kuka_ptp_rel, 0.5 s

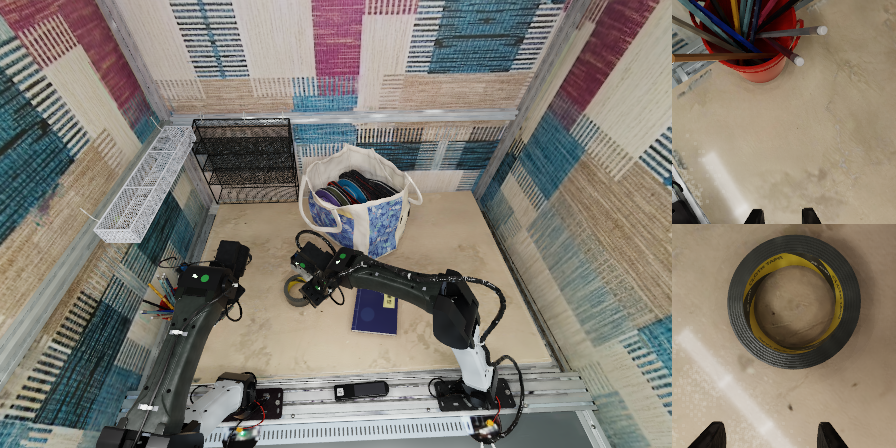R joints 58 120 105 -51 -1 12, 260 122 101, 20 34 -92, 73 -67 -9, 49. L joints -9 61 67 -82 -28 -62, 189 356 204, 28 44 -86, 84 -54 0, 20. Camera -133 66 869, 65 -2 -76, -4 -100 0

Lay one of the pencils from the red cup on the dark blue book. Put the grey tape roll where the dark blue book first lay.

R: PTP_REL {A1 1.70, A2 6.64, A3 10.40, A4 -0.87, A5 -0.49, A6 -7.11}
R: GRIP(48.2)
L: PTP_REL {A1 10.64, A2 1.11, A3 -0.04, A4 3.51, A5 2.19, A6 6.58}
L: GRIP(20.3)
